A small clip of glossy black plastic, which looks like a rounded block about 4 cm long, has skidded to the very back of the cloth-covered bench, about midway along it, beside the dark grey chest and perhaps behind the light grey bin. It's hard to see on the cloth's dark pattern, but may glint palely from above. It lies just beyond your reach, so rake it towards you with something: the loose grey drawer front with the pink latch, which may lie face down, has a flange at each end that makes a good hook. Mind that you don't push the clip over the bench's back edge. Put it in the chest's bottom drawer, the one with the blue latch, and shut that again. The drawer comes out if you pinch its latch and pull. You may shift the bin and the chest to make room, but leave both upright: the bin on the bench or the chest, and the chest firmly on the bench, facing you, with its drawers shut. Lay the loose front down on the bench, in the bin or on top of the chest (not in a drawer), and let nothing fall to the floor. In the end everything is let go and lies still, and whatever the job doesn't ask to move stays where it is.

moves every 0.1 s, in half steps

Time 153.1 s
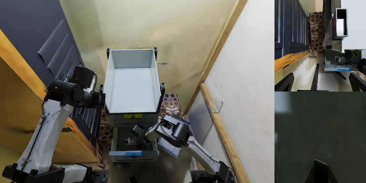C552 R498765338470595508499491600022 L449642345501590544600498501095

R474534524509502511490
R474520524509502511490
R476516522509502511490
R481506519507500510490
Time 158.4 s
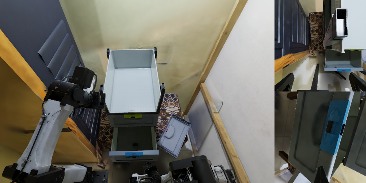C552 R511733303471559575475420554000 L449642345501590544600498501095

hold
R497506516
R496514532
R497516542
R506522550
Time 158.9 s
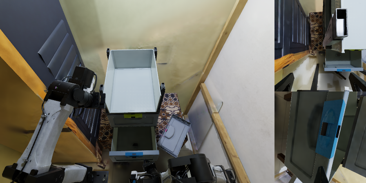C552 R510732307471558576478418553000 L449642345501590544600498501095

R507522544497496492500
R503518538496494494500
R500516550496492494500
R501516564496492494500
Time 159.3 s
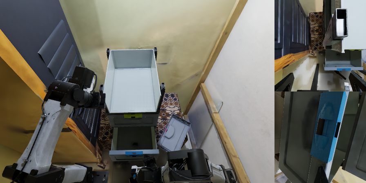C552 R510733314471558576478419554000 L449642345501590544600498501095

R503514588498494494500
R504512600498494494500
R502512604500492494500
R500512604500490494500
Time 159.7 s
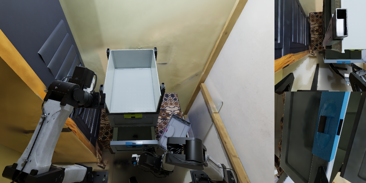C552 R511734329473559576478419555000 L449642345501590544600498501095

R496510603500490494500
R490506605500490496500
R487504599500490498500
R487504593500488498500
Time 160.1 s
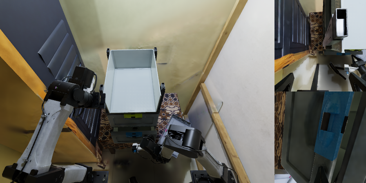C552 R512735345474560576477420556000 L449642345501590544600498501095

R487504571500488500500
R488506553500488500500
R489506541500490500500
R489506539500490500500
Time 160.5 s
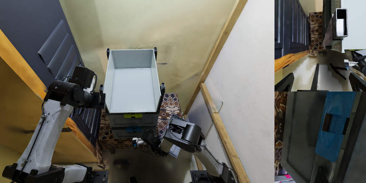C552 R511735353473560575476420555000 L449642345501590544600498501095

R491504541500492502500
R493502543500494502500
R492502531500494502500
R494502523
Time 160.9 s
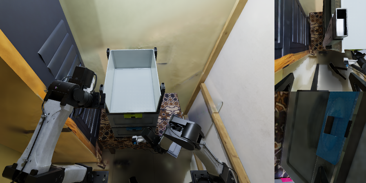C552 R510736356472561574474421555000 L449642345501590544600498501095

R496498522
R498498522
R500494500502498502514
R504492476502498504509
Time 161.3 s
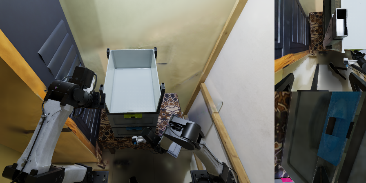C552 R510737356472562573473422556007 L449642345501590544600498501095

R508488449502500504517
R509480429504500506509
R503478430502500506511
R494470444503500510505
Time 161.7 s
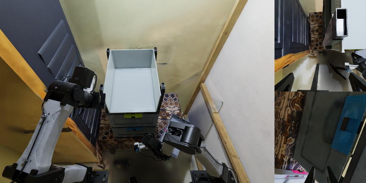C552 R513738346472563573470422555022 L449642345501590544600498501095

R494470476503502512500
R497476490503504510500
R498480496503502508500
R496482494500500506500
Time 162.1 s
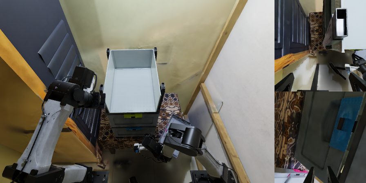C552 R513736345473561574473421555024 L449642345501590544600498501095

R494484494
R493484492
R493486492
R496494494
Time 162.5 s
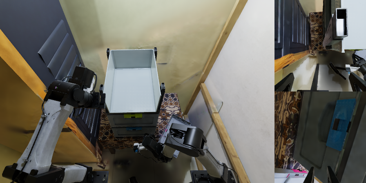C552 R513734344471560575474420555024 L449642345501590544600498501095

R498500496
hold
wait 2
R519504485484512503505
R540508471470526506505
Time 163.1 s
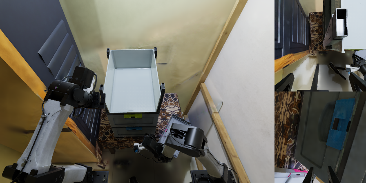C552 R514734343472562574477421557027 L449642345501590544600498501095

R559512457454540507507
R570516449444548508505
R586530443438552507506
R598542440432554505500
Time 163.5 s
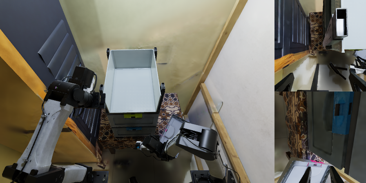C552 R521733338480575563497435576034 L449642345501590544600498501095

R606552442430554503505
R610556448430556503500
R609558452430556503500
R605558452430556505500
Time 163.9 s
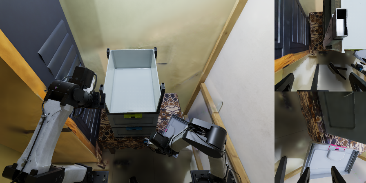C552 R536740333491591541524462589038 L449642345501590544600498501095

R599558454430554507500
R597558455431552509500
R581552456438542509500
R567548453446532504500
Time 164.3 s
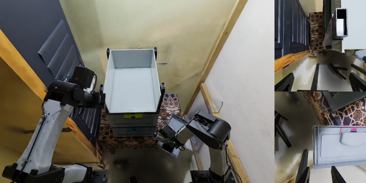C552 R549746331493598518550488586038 L449642345501590544600498501095

R543538453460516501500
R525526458472506498500
R516518467480502498500
R516516471484500495500
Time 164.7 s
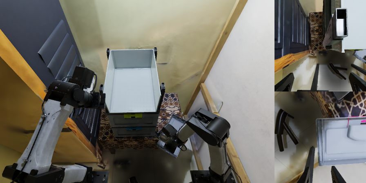C552 R551748329491599510554497584038 L449642345501590544600498501095

R516516475486500495500
R518516477488500495500
R517514481490500495500
R511508487492500497500
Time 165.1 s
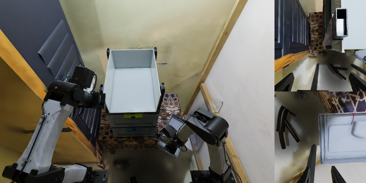C552 R553749326492600505555500584038 L449642345501590544600498501095

R506504494
hold
hold
R498498504
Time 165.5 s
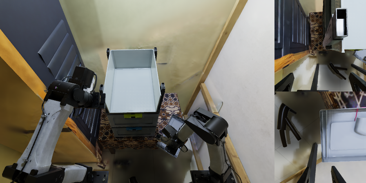C552 R554750325493600503555501584038 L449642345501590544600498501095

R496498504
R496498504
R496498504
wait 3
R496522504
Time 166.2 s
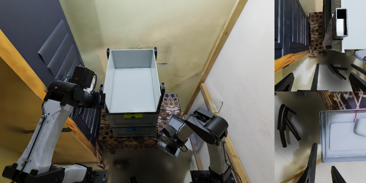C552 R554750325493600503555501584038 L449642345501590544600498501095

R495544508500498498500
R491570511
R487582517500496498500
R484574521
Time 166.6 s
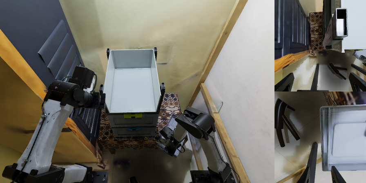C552 R553761325496600499554502584038 L449642345501590544600498501095

R482564521506498504500
R485550517506498504500
R489544511506498504500
R491538509
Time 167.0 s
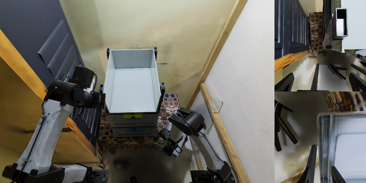C552 R552770327496600500553502585038 L449642345501590544600498501095

R494534504
R494522504
R494510504
R496504502
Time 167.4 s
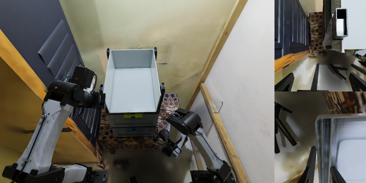C552 R551773328495600501553502585038 L449642345501590544600498501095

hold
hold
hold
hold
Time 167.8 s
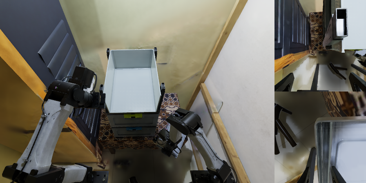C552 R551773328494600502553501585038 L449642345501590544600498501095

R502502498
R504502498
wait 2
R504500498
hold
R502500498500500498463
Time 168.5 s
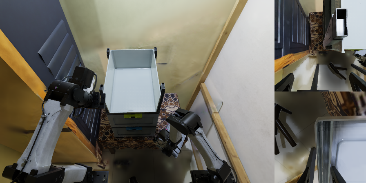C552 R551773328494600502553501585028 L449642345501590544600498501095

R502500498500500500463
R500500498500500500484
R500500498498502500495
R500500498498502500495
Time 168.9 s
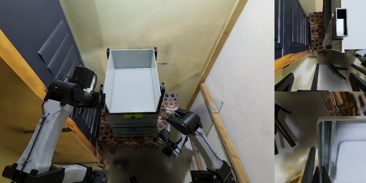C552 R551773329495600503553500585006 L449642345501590544600498501095

R500500498498502500495
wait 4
R500478502502502498495
R502458504506502496495
R511438513510496493495
R513424533516490495495
R527440564516478497495
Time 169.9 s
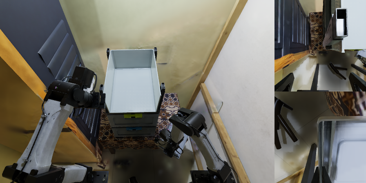C552 R553767326497600501551501586006 L449642345501590544600498501095

R537460591518466497495
R554476602516458497495
R556482602514448495495
R552484598512442495495
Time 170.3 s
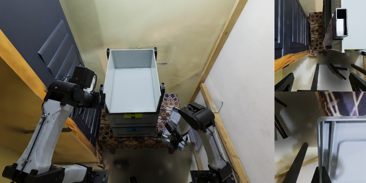C552 R562765339496600503539499592006 L449642345501590544600498501095

R549486597512438497495
R549492591510440497495
R552500582506440496495
R539520559502452496495
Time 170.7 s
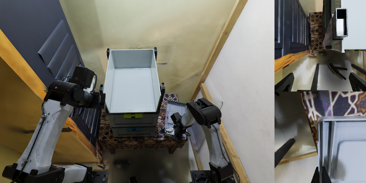C552 R569764353496600505517495598006 L449642345501590544600498501095

R523534538498464498495
R509538519496476500495
R503536512496484502495
R501526516498490502495
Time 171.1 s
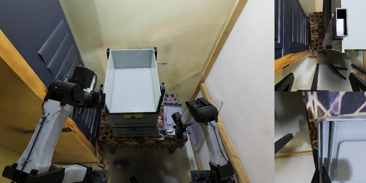C552 R571771354497600500507501600006 L449642345501590544600498501095

R500522522500494502495
R498510524502494504495
R499504516
R502502504
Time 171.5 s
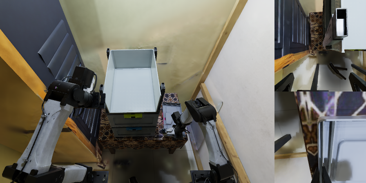C552 R571773357496600500505500600006 L449642345501590544600498501095

hold
hold
hold
hold
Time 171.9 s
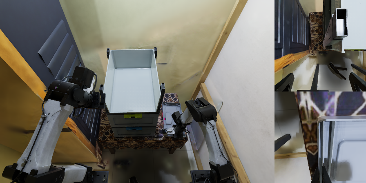C552 R571773357495600500504500600006 L449642345501590544600498501095

hold
hold
hold
hold
R500500500500502500531
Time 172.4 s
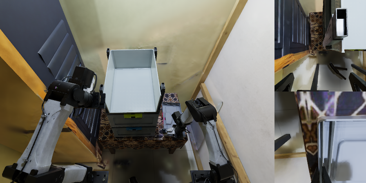C552 R571773357495600500504500600010 L449642345501590544600498501095

R500500500500500500531
R500500498500500500523
hold
hold
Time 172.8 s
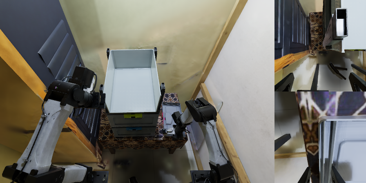C552 R571774357495600500503500600036 L449642345501590544600498501095

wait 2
R500480500
R500460500
R498440502
R497420510
R497400516
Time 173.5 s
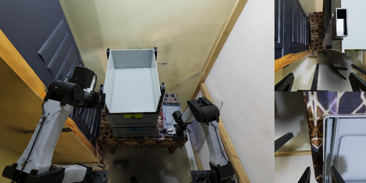C552 R572769356496600498503502600036 L449642345501590544600498501095

R501388508
R509380491500502500505
R517376483500502500505
R527376466498502498517
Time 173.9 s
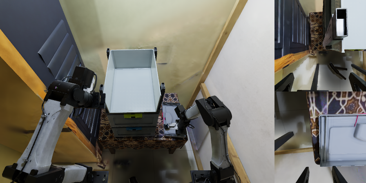C552 R572750356495600502504499600044 L449642345501590544600498501095

R535380453498500498514
R538390447496500498519
R538398445496498498512
R531422456496498498511
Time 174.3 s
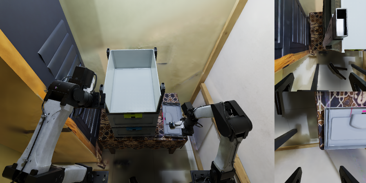C552 R577733351495600502505498600066 L449642345501590544600498501095

R523440462496498498505
R514466475
R509480481
R505488488
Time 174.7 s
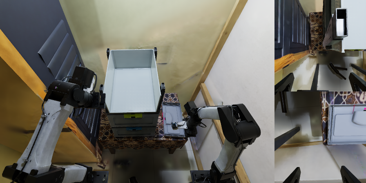C552 R579729347495600500504501600070 L449642345501590544600498501095

R504488494
R504488498
R502486500
R502488500
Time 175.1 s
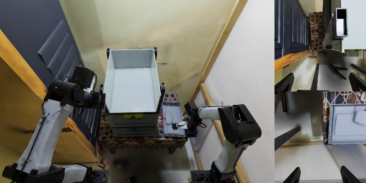C552 R579728347495600500504501600070 L449642345501590544600498501095

R502492500
hold
hold
hold
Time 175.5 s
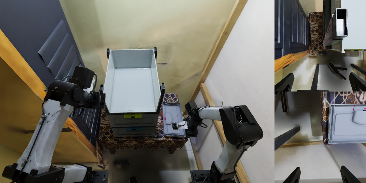C552 R580727347495600500504500600070 L449642345501590544600498501095

hold
hold
hold
hold
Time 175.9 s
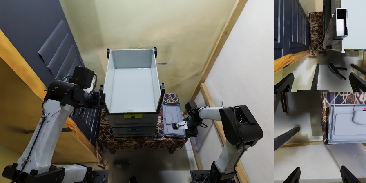C552 R580727347495600500504500600070 L449642345501590544600498501095

hold
hold
hold
hold
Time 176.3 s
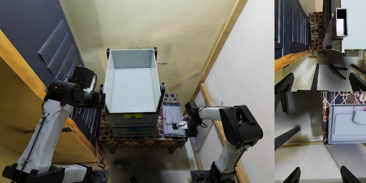C552 R580727347495600500504500600070 L449642345501590544600498501095

hold
hold
hold
hold
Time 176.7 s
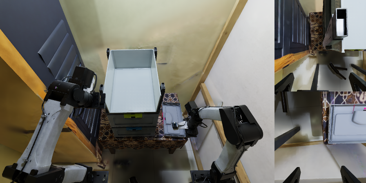C552 R580727347495600500504500600070 L449642345501590544600498501095

done
